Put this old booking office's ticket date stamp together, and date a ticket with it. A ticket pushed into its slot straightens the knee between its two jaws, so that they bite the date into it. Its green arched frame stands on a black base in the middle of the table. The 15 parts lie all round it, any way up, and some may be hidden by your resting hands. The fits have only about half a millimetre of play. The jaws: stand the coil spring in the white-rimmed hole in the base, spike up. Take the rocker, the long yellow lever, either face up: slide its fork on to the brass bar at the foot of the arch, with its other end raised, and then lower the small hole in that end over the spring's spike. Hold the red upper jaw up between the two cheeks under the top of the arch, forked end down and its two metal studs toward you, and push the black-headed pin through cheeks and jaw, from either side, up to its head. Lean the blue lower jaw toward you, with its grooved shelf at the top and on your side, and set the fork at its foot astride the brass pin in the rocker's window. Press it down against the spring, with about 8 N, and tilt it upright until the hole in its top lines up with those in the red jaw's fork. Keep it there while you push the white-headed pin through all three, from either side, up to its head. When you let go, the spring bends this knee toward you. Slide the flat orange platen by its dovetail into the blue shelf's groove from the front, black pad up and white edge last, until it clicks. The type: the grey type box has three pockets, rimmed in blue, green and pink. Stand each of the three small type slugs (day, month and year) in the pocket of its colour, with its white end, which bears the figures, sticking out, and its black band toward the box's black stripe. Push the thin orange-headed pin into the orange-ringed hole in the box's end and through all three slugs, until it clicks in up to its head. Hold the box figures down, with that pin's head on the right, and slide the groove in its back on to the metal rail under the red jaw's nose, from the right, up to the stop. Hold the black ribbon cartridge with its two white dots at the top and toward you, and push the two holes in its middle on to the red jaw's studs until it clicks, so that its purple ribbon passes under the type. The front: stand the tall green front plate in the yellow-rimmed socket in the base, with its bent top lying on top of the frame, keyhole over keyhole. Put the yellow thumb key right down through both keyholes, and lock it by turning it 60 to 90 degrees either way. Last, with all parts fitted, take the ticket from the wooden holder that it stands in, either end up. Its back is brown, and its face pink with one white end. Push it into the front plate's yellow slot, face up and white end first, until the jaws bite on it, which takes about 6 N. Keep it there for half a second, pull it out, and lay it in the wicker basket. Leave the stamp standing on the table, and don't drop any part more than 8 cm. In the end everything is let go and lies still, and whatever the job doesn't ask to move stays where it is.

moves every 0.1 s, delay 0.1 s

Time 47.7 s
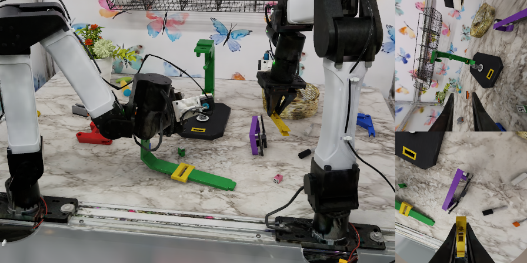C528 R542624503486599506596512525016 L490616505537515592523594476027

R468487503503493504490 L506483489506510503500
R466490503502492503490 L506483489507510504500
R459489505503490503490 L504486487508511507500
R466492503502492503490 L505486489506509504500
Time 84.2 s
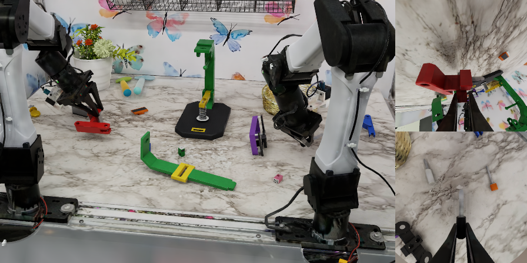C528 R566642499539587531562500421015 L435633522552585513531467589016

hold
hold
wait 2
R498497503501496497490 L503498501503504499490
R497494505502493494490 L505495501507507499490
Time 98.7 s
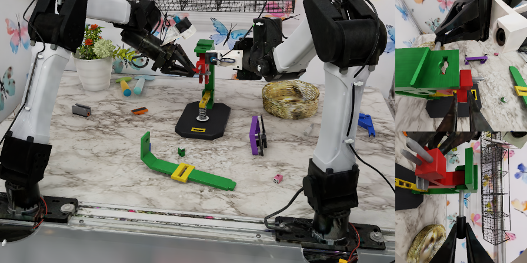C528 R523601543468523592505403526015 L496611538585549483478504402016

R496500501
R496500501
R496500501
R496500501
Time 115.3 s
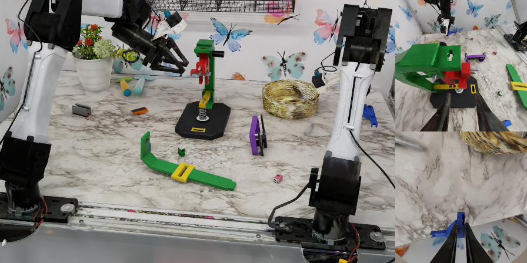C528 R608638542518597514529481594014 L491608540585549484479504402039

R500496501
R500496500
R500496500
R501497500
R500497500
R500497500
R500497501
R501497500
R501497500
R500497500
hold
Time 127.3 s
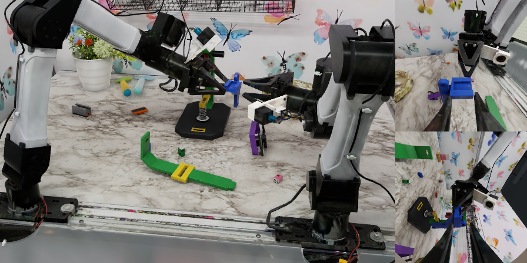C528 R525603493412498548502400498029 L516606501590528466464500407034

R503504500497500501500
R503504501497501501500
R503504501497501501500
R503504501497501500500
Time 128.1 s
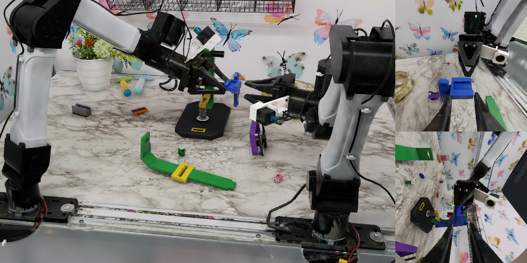C528 R525604493412498548502400501029 L516606501590528466464500407034

hold
hold
hold
hold
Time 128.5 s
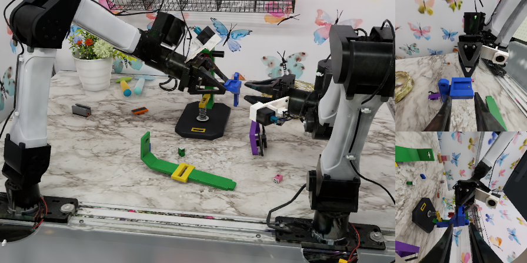C528 R525604493412499548502400502029 L516606501590528466464500407034

R500498500
R500498500
R504495501499503503500
R508494501496506506500
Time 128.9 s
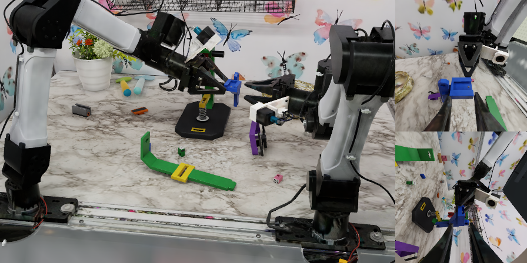C528 R525604493412499548502400501029 L516606501590528466464500407034

R514490502493511510500
R517488502490515514500
R520486505488518516500
R521487507487520518500
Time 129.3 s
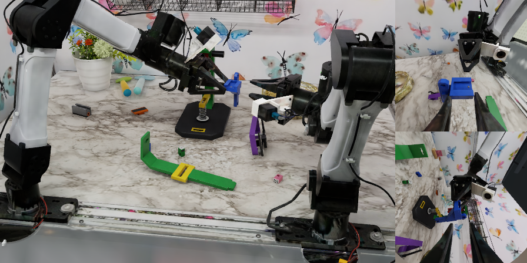C528 R529602493417495556510401507029 L516606501590528466464500407034

R522490509486520519500
R522496510484520520500
R523501513482521521500
R524504514482521521500
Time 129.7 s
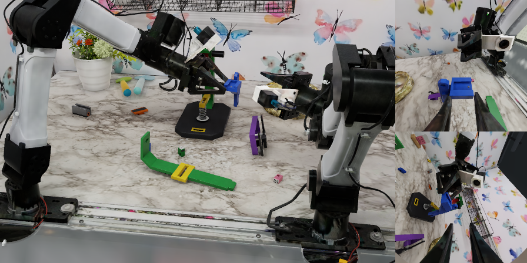C528 R534598494429489570526404512029 L516606501590528466464501407034

R524507515481521521500
R523510515481521521500
R522512515481521521505
R523515515481521521505
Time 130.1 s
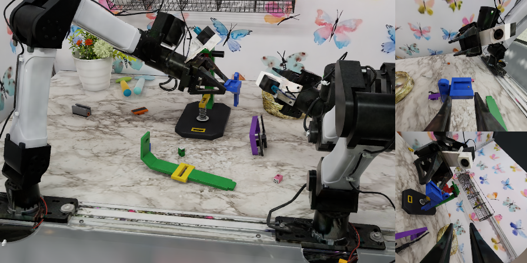C528 R540597497446489583545412517030 L516606501590528466464501407034

R524518516481521521500
R524519516482522521500
R523518516484522521500
R523516516485522520500
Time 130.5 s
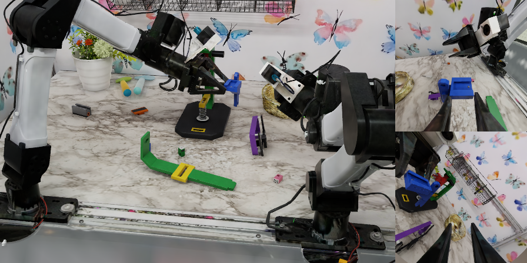C528 R545600501464495593562424520033 L516606501590528466464501407034

R524515516486523520505
R524513517487523520505
R524509518489523520500
R523508518490523520500
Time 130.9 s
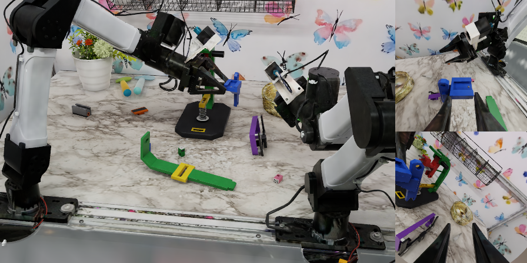C528 R550608505482507598577439518038 L516606501590528466464501407034

R522508518491523520500
R520509517491523520500
R520511517491523519500
R519511517492523519500
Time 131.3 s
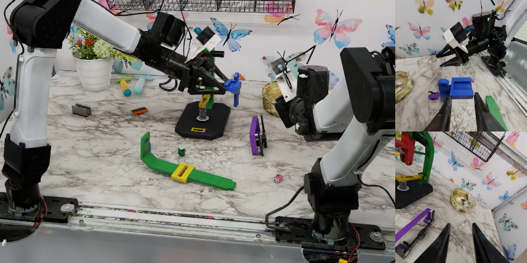C528 R556615509501521598588454509038 L516606501590528466464500407034

R518514517492523519500
R517516516492523519500
R517517516492523519500
R517518516492523519500
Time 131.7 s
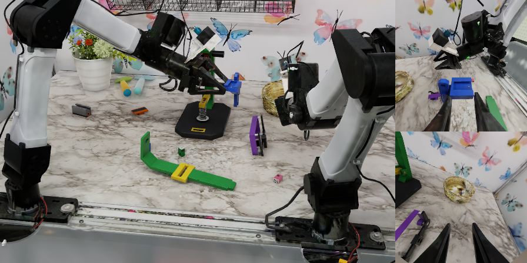C528 R561622514516535592595468495038 L516606501590528466464500407034

R516520515492523519500
R516523515491523519500
R515525514491523519500
R515526513491523519500
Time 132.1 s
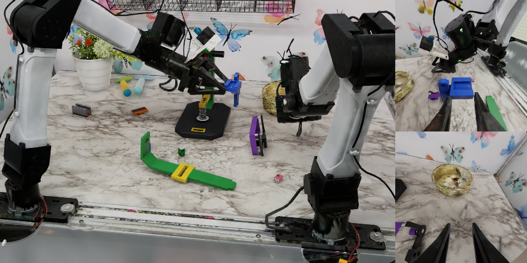C528 R564629519527549583596482479038 L516606501590528466464500407034

R514527511491522518500
R513525509492520516500
R510521507493517513500
R508517506495515510500
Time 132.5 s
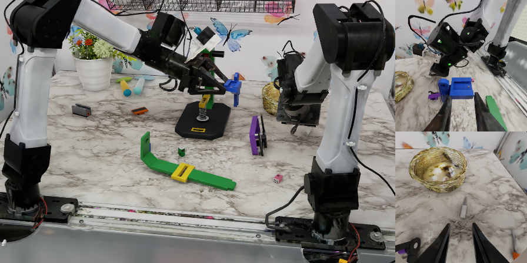C528 R568638522532563571593494463038 L516606501590528466464500407034

R507514506496512508500
R506512506497510507500
R506509505498509505500
R504508506500507504500
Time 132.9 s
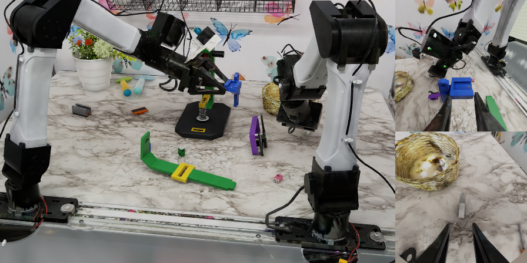C528 R570642523534569563589498454038 L516606501590528466464500407034

R503507507501504503500
R504508508501503502500
R503506509502503501500
R501502510503502501500
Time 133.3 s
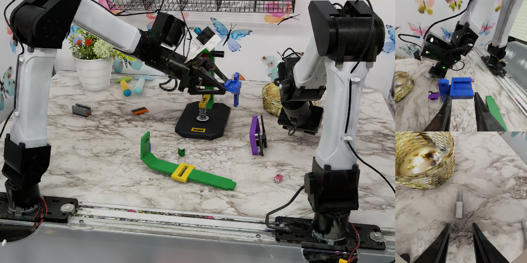C528 R571646523535572560587498451038 L516606501590528466464500407034

R500497511505502501500
R500494512506502501500
R500494511506502501500
R500495511505502501500
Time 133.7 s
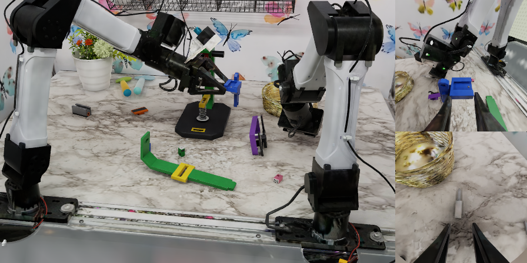C528 R571647523535573559587498451038 L516606501590528466464500407034

R500496509504502501500
R500497506503501500500
R501498503
hold
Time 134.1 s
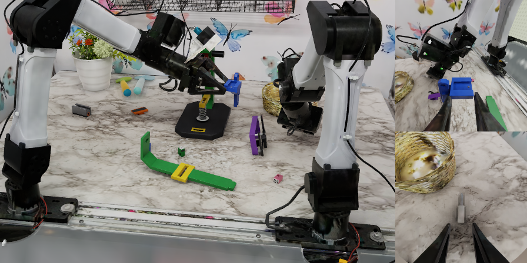C528 R571646525535570562586501450038 L516606501590528466464500407034

hold
R501501498
R501501498
R500501498
R500501498
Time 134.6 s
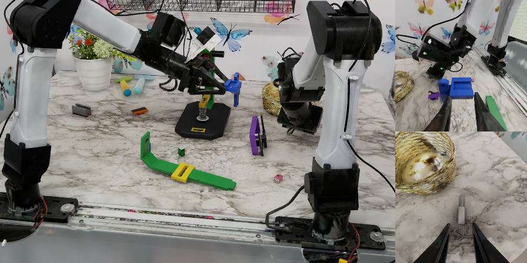C528 R571646526535570562586501450038 L516606501590528466464500407034

hold
R501501498
R500501498
R500501498
R500504501499501500500
R501506503499503501500
R502508505499503501500
R504506508
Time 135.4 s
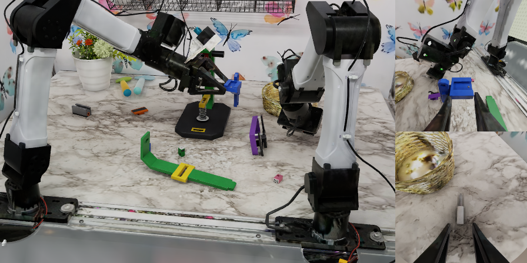C528 R571647526536571561586500449038 L516606501590528466464500407034

R504503508
R504502509
R504501510
R502500510
